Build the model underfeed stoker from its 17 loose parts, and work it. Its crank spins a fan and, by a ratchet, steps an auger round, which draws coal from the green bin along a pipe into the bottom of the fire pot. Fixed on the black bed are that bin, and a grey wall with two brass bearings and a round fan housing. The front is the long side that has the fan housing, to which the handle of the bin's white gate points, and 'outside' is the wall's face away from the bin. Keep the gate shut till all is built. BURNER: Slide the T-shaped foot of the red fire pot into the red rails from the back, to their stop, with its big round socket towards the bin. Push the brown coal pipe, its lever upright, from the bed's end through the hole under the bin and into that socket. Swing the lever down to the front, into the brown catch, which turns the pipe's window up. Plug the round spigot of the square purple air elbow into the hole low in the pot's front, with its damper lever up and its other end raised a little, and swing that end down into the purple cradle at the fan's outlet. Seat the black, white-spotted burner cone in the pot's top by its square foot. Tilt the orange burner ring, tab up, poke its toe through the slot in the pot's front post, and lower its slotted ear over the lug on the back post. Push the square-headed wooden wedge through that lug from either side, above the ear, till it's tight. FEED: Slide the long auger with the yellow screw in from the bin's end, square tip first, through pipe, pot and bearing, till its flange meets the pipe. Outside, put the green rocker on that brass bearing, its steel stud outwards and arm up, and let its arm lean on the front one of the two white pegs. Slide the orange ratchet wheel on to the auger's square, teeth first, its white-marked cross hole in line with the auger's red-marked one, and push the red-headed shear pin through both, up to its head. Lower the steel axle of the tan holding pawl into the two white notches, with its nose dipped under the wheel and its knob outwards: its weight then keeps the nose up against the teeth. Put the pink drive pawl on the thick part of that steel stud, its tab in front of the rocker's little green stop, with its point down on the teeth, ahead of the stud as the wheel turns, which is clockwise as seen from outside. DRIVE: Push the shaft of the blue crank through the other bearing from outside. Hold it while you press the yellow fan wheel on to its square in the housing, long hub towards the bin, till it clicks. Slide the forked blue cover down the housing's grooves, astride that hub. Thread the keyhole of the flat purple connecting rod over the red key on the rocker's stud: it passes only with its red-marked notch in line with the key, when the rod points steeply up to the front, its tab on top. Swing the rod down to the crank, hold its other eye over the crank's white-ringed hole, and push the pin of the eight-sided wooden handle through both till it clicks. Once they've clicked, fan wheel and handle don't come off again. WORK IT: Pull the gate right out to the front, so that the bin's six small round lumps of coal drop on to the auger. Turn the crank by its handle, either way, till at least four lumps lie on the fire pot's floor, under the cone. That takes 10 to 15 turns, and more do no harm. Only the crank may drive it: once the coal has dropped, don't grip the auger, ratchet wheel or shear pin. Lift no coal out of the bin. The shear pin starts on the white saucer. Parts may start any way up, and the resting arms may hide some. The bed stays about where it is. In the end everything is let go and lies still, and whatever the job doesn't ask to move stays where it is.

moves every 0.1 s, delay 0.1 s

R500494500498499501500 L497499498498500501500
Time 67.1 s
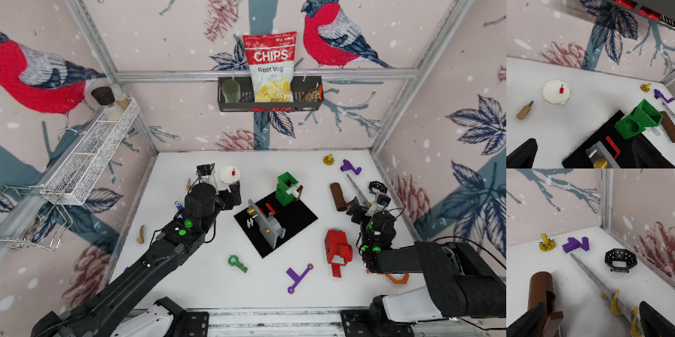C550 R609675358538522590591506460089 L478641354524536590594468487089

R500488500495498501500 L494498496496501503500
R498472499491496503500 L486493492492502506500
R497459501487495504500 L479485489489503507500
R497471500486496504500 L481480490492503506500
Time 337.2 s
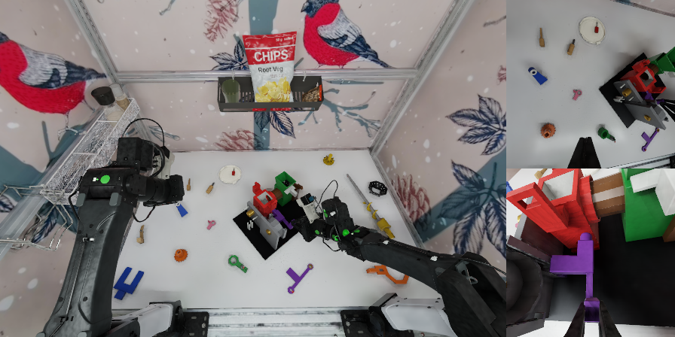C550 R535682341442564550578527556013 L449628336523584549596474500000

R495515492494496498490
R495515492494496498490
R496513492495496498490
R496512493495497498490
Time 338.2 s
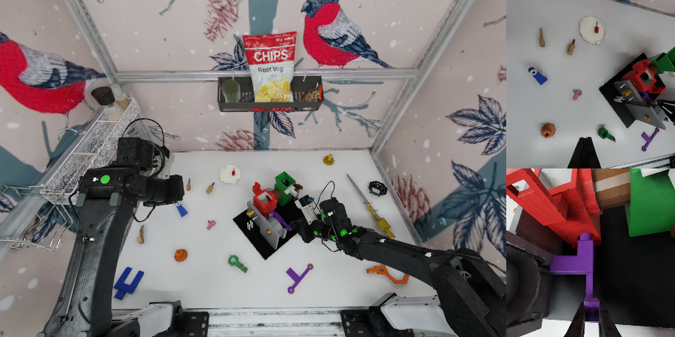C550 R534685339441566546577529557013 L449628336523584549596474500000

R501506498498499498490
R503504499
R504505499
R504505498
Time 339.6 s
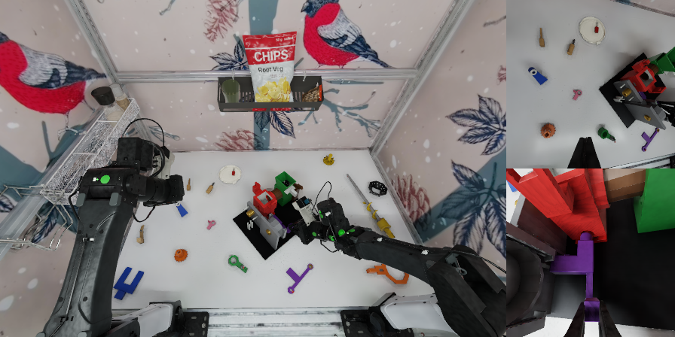C550 R533686339441567545576529558013 L449628336523584549596474500000

R502502500
R502501500
R502501500
R502501500
R502501500
R502501500
R503501501
R502501501
R502501500
hold
R502501500
R502501500
R502501500
R502501500
R502501500
R502501500
R502501500
R502501500
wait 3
R501501501
hold
R500501502
R500501502
R500501502
R500501502
R500501502
R500501502
R500499502
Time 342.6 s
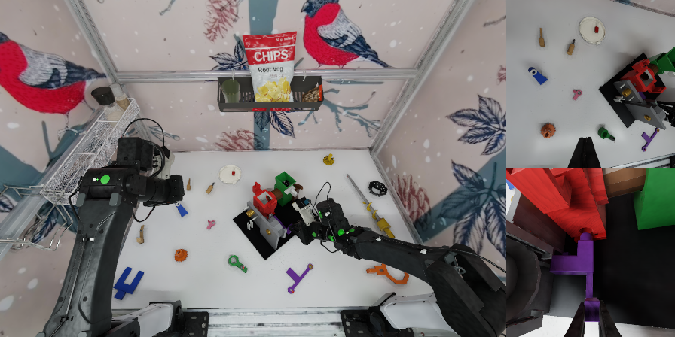C550 R533687339441568544576529558013 L449628336523584549596474500000

R500498502
R499498502
R499498502
R499498502
R499498502
R499498502
R499498502
R499498502
R499497502
R499497502
R499497502
R499498502
R499498502
R499498502
R499498502
R499498501
R500498501
R500498501
R500498501
R500498501
R500498501
R500498501
R499498501
R500498501
R500498501
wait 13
R499499501
R499499501
R498499503
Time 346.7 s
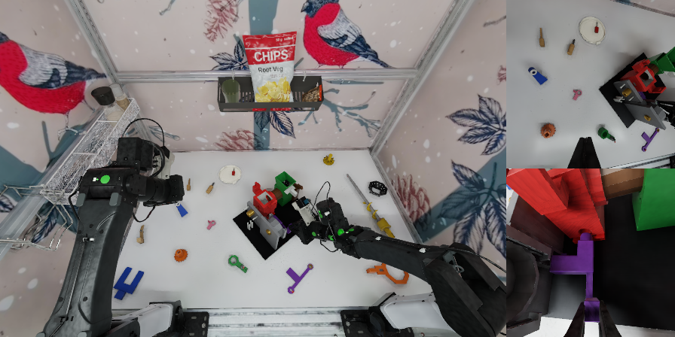C550 R533687339442568544577528558013 L449628336523584549596474500000

R497500503
R497501504
R497503504
R496503504
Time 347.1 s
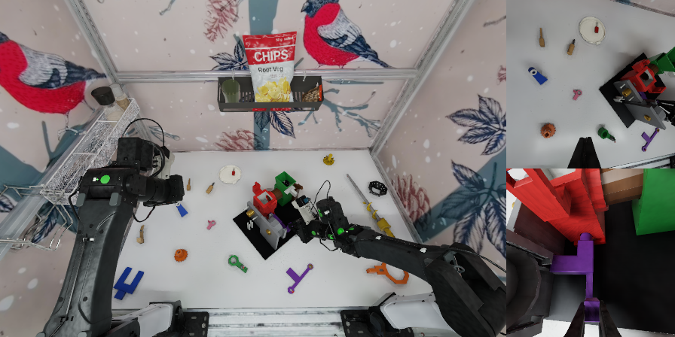C550 R533686340441568545577528558013 L449628336523584549596474500000

R496503505
R496502505
R497501504
R498501503
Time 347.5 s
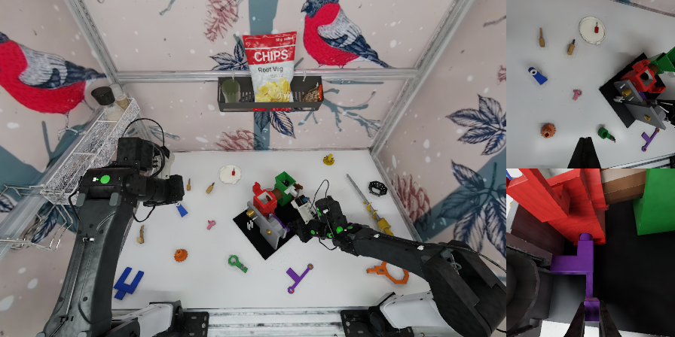C550 R532686340441568544576529558013 L449628336523584549596474500000

R498501503
R498501503
R498501503
R498501503
R498501503
R499501502
R499501502
R499501502
R499501502
R499501502
R499501502
R499501502
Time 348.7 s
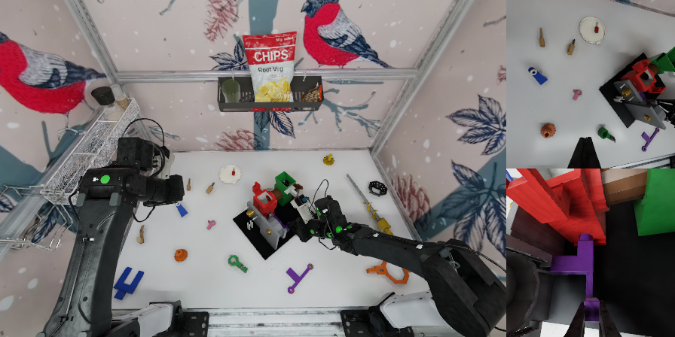C550 R532686341441568544576529558013 L449628336523584549596474500000

hold
hold
hold
hold
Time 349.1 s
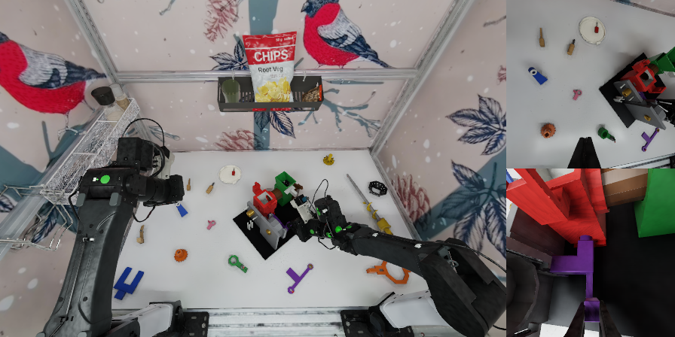C550 R532686341441568544576529558013 L449628336523584549596474500000

R500500501500501498490
R499500501501501497490
R497499501503501495490
R496499501505501492490
R495499501508501490490
R495499502509501488490
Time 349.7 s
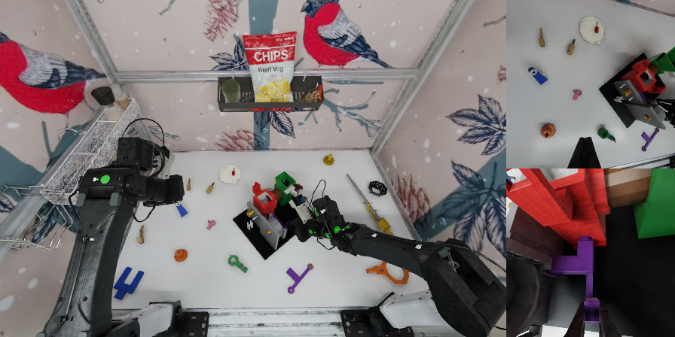C550 R531686341445569546578523558013 L449628336523584549596474500000

R496500501510501487490
R496500501511501487490
R498500500509500488490
R499501500507500490490
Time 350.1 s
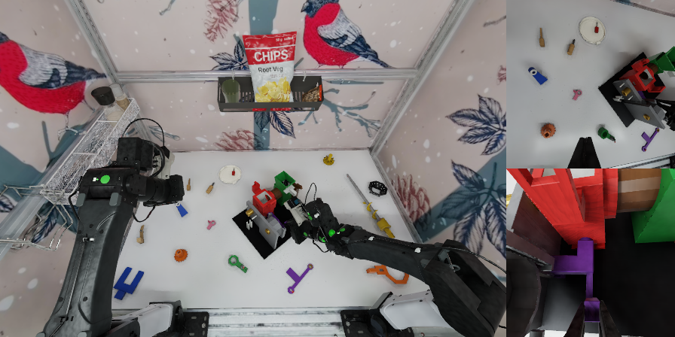C550 R529685341453570554580508559013 L449628336523584549596474500000

R501501500504500493490
R501501499502500496490
R502501499501500497490
R502501499
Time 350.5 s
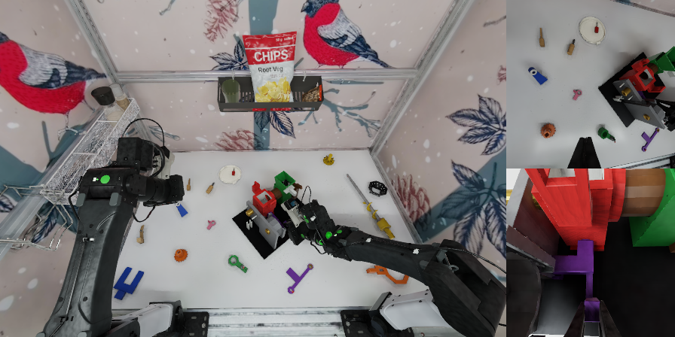C550 R529685341456570556580503560013 L449628336523584549596474500000

R502501499
R502501499
R502501499
R502501499
R502501499
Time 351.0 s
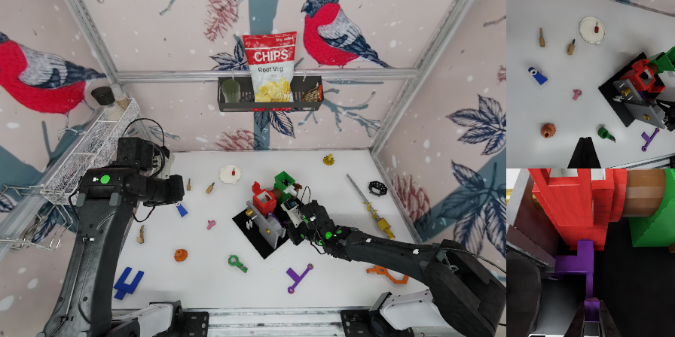C550 R529685342456570556580502560013 L449628336523584549596474500000

R502501499
R502501499
R502501499
R502501499
R501501500
R500500500
R500500500500500500514
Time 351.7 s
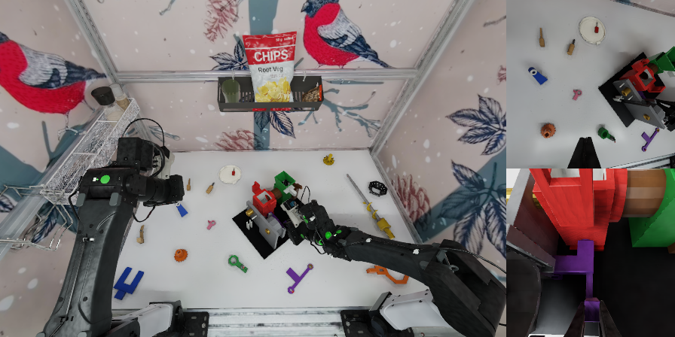C550 R529685342457571556580501560013 L449628336523584549596474500000

R500500500500500500514
R500500500500500500512
R499501498
R499503496
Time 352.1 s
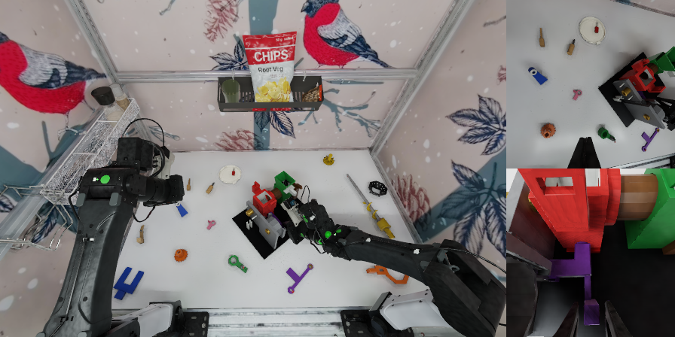C550 R529684343458570558581499559025 L449628336523584549596474500000

R498503495
R498503495498498501500
R498503495498498501500
R498503495498498501500
R498503495498498501500
R498503495498498502500
R498503495498498501500
R498503495
R498503495
R499503496
R499503496
R498503495
R499503495
R499503496
R503504490498498501500
R508504484497498500500
R512498478497498500500
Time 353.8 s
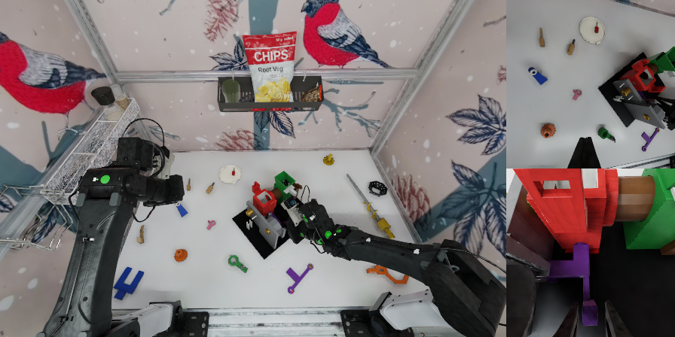C550 R530684343459570559581499558025 L449628336523584549596474500000

R516494474496498500500
R517493472495498499500
R518495471494498498500
R517503473492498497500
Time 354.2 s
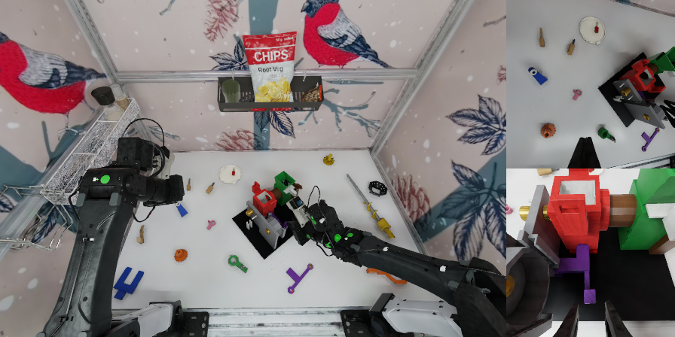C550 R532676339457566561581499558025 L449628336523584549596474500000

R514509476492498497500
R510516480492498496500
R508518484492498497500
R504514489494498498500
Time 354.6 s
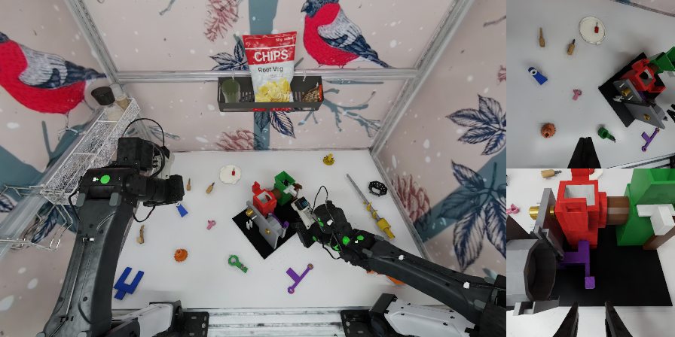C550 R535673336457567560581499559025 L449628336523584549596474500000

R500509494495498499500
R499508494496498499500
R500508494496498499500
R500508495496498499500
R500508495496499499500
R500508495496499499500
R500508495496498499500
R500508495496498499500
R500508495496499499500
R500508494496498499500
R500508495496498499500
R500508495496499499500
R500508495496498499500
R500508495496498499500
R500508495496499499500
R500508494496498499500
R500508495496498499500
R500508495496499499500
R500508495496498499500
R500508495496498499500
R500508495496499499500
R500508494496498499500
R500508495496498499500
R500508495496498499500
R500508495496498499500
R500508494496498499500
R499508494496498499500
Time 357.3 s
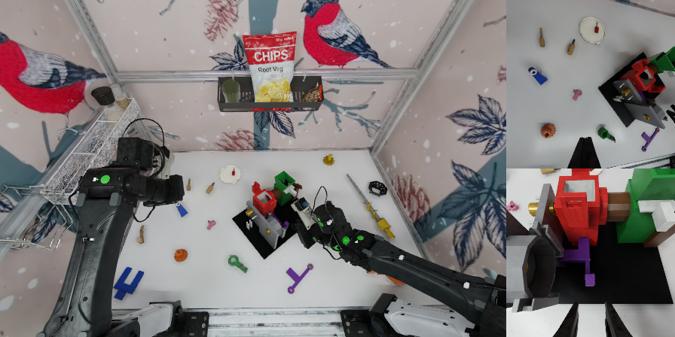C550 R535674336457568560581499559025 L449628336523584549596474500000

R499507495497499499500
R500506496497499499500
R500506496497499499500
R500506496497499499500
R500505496497499499500
